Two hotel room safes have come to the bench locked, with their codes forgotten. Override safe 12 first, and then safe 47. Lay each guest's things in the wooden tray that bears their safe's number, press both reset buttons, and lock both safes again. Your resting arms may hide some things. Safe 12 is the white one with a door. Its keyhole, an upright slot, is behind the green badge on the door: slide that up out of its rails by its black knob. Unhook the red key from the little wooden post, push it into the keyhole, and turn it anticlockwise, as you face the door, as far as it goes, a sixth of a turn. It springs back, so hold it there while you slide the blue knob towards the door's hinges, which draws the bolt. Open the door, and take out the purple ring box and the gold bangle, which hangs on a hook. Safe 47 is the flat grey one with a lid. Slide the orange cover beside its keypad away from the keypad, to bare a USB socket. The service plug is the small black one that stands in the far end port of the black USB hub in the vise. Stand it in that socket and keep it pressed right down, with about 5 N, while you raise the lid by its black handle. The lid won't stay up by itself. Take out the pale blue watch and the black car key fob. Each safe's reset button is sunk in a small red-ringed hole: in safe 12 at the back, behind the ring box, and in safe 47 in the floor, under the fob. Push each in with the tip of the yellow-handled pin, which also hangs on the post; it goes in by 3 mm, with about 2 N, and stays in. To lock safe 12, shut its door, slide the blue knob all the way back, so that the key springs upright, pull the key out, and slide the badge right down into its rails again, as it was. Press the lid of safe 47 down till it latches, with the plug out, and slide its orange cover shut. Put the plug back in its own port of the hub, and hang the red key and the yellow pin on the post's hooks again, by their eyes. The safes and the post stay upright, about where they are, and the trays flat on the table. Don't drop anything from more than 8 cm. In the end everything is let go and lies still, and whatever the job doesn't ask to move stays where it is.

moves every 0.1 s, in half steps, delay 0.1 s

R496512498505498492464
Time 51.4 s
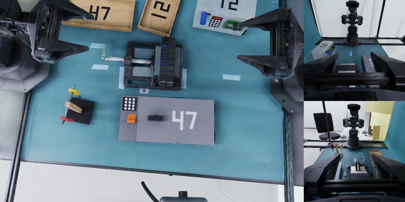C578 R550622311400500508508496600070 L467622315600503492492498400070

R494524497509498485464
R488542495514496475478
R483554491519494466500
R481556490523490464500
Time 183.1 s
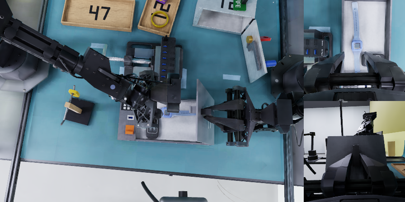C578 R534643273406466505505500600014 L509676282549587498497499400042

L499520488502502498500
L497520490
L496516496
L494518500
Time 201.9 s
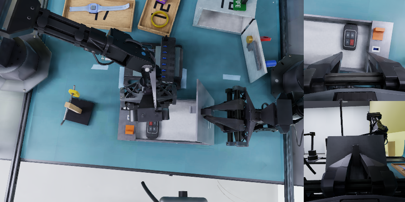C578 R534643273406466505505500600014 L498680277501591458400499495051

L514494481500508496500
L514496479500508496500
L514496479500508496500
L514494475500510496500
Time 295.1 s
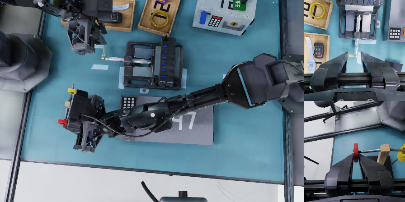C578 R440671269414550501511517598007 L469654326542591501501501400025

R501506512506504498494
R501508512506504498494
R501512514508504497494
R499512518510506497494
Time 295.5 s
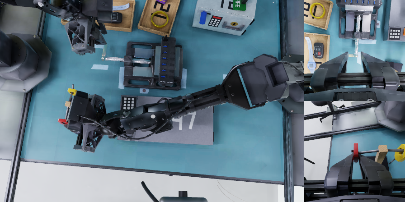C578 R441670269414551504512513598007 L469654326542591501501501400025

R497516518510506497494
R499520514510506497494
R499522514510506497494
R499520512506504498494
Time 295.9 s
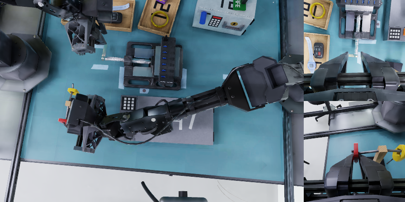C578 R441670270414551509514507599007 L469654326542591501501501400025

R499520512
R499522512
R499522512
R499520512
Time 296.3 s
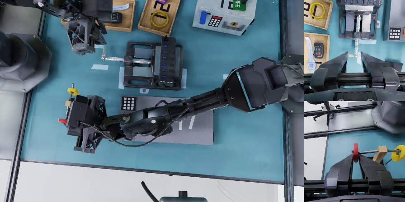C578 R441671270414551510515505599007 L469654326542591501501501400025

R499520512
R499510508
R498506506
R498502504
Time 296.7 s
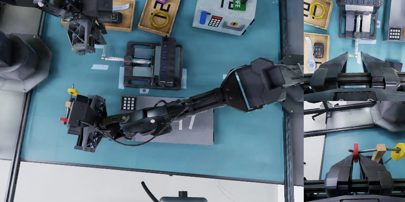C578 R441673271415552511516505599007 L469654326542591501501501400025

hold
hold
hold
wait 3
R500500500500500500516
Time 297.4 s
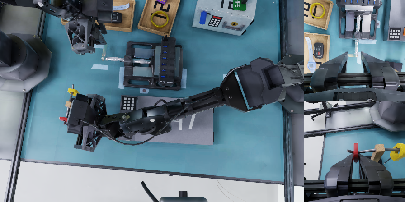C578 R441673272415552511516505599007 L469654326542591501501501400025

R502500498500500500516
R500500500500500500512
hold
hold
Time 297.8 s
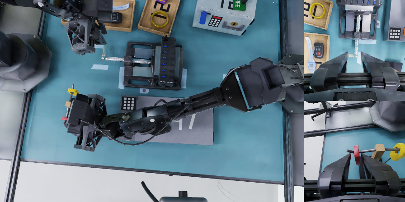C578 R441673272415552511516505599022 L469654326542591501501501400025

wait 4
R518490495
R532482495
R546460492
R549438488
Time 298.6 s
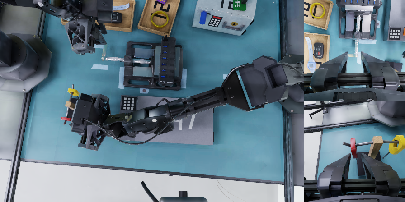C578 R444675273416553512517505598022 L469654326542591501501501400025

R560426479502496502508
R568426476502496498508
R589420485500496494505
R606418493499496492500
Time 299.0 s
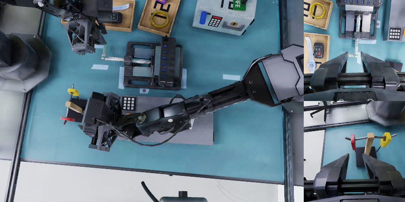C578 R454667272417554512517504599030 L469654326542591501501501400025

R601434514499498492500
R590460527499498492500
R583480537499498492500
R557488529
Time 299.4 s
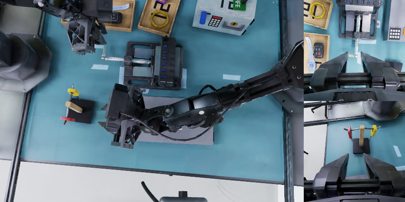C578 R470657274419558510515504599030 L469654326542591501501501400025

R553490538502500496500
R562496545502500494500
R572494550501498492500
R553492538
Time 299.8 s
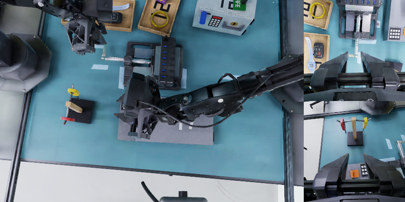C578 R480656280421561509514503599030 L469654326542591501501501400025

R553498540500500494500
R564500543499500492500
R572500550499500492500
R553502538500500494500
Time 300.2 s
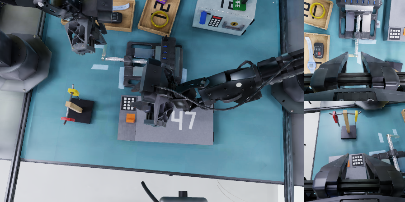C578 R489654287423563508513503599030 L469654326542591501501501400025

R555504538499500492500
R564508541499500490500
R572506550499500490500
R553508538497502492500
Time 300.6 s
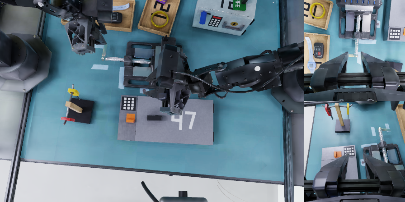C578 R499653294425566508512502599030 L469654326542591501501501400025

R555508536497502492500
R563514539499500490500
R572510548499500490500
R553512536497502492500
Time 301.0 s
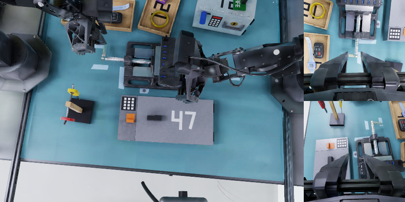C578 R509652301427568508511501599030 L469654326542591501501501400025

R553514536495502492500
R563516537497500488500
R570514546497502488500
R574516548495504488500
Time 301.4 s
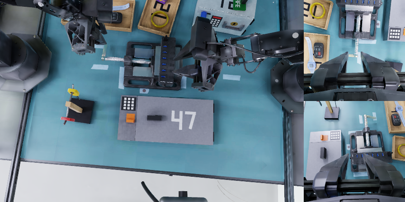C578 R518651308429570507510500599030 L469654326542591501501501400025

R574518546495502488500
R574518544495502486500
R574518544495502486500
R574518544495502486500
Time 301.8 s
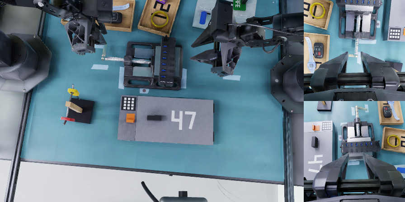C578 R530650316432573507510499600030 L469654326542591501501501400025

R574520546495502486500
R553522530495504488500
R552522528493502489500
R559522531495498486500
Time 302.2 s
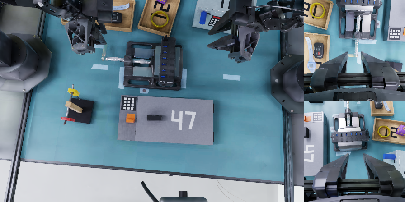C578 R541649324435575508510499599030 L469654326542591501501501400025

R572522544493502487500
R553522530493504489500
R551524530491502489500
R553524534493498489500
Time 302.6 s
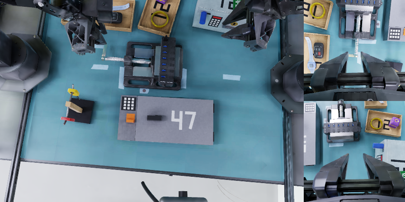C578 R551648332437578508510497599030 L469654326542591501501501400025

R562522547491502487500
R560526551491502487500
R555526554491500489500
R542524549489502491500
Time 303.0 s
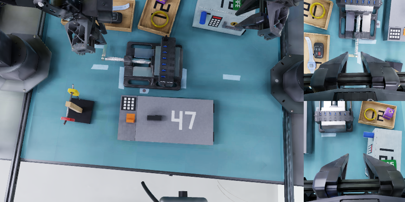C578 R561650341442581508508496600030 L469654326542591501501501400025

R538520553489502491500
R539518557491500493500
R536518553491500493500
R532518548490502495500
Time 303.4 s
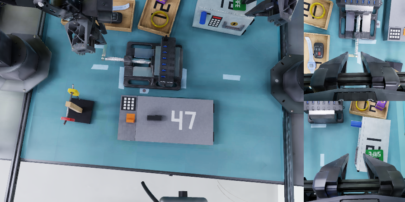C578 R569651351446584508508495600030 L469654326542591501501501400025

R523516540490500495500
R521516534492500497500
R516518527492500497500
R512516521492500497500
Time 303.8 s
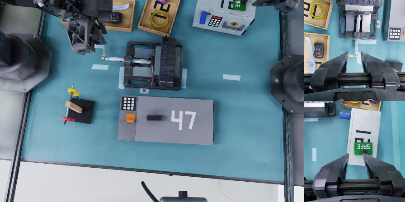C578 R575652358448585508508496600030 L469654326542591501501501400025

R505514512492500499500
R505514512492500499500
R505514512492500499500
R507514511492500499500
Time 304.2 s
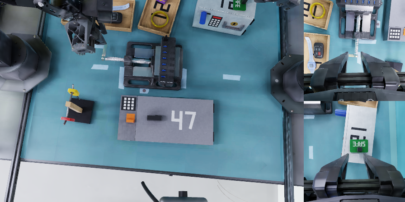C578 R577652361449586508508496600030 L469654326542591501501501400025

R507514511492500499500
R507514511492500499500
R503514508492500499500
R498514502492500501500
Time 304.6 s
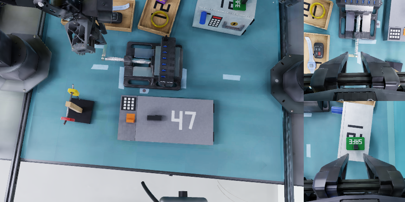C578 R579652364450586508508496600030 L469654326542591501501501400025

R498514498492500501500
R498514498492500501500
R496514498492500501500
R496514498492500501500
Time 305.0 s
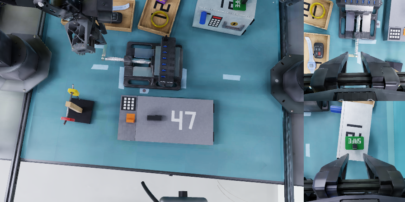C578 R579653364450587507507496600030 L469654326542591501501501400025

R496508496494500500500
R498504498
hold
hold
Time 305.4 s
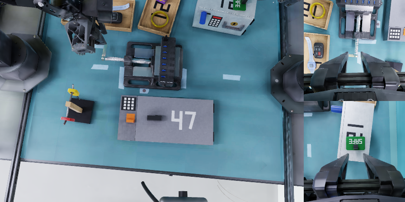C578 R578654364450587505507499600030 L469654326542591501501501400025

hold
hold
R490516501
R484528501498502500500
R484528497
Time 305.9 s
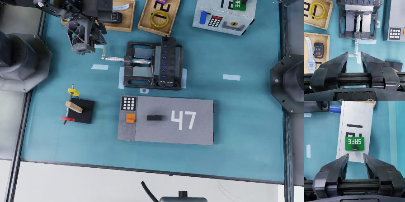C578 R578655365450586505509499600030 L469654326542591501501501400025

R483530493
R483528493
R485528491498500498500
R487524491
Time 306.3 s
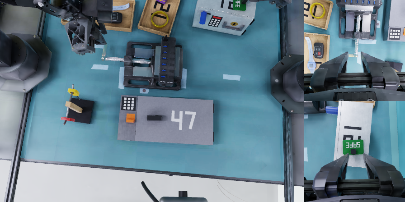C578 R575659366450586506510499600030 L469654326542591501501501400025

R489522491
R491520493
R489522491
R489520491
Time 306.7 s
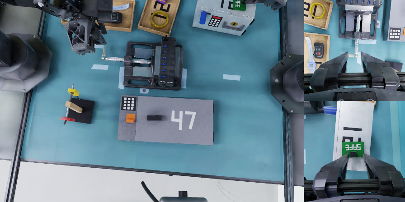C578 R574662366450586506510499599030 L469654326542591501501501400025

R493514491
R497508490
R499506490
R499506488
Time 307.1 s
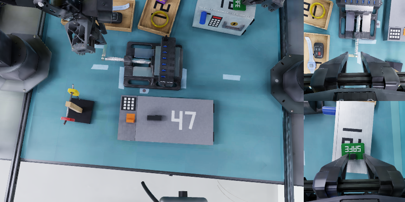C578 R573663366450586506510499599030 L469654326542591501501501400025

R499506490
R499506492
R500502494
hold
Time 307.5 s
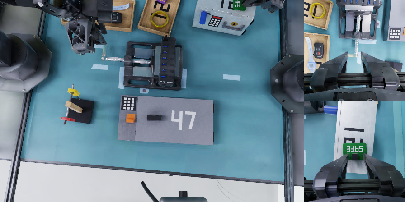C578 R573664365450587505510500600030 L469654326542591501501501400025

hold
hold
hold
R498498500500500500470
R498498502500500500470
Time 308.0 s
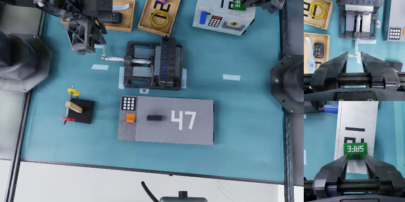C578 R573664365451587505510500600024 L469654326542591501501501400025

R498498502502500500484
R500498502500500500490
R500498500500500500490
R500498500500500500490
R500476502
R500454500502498498490
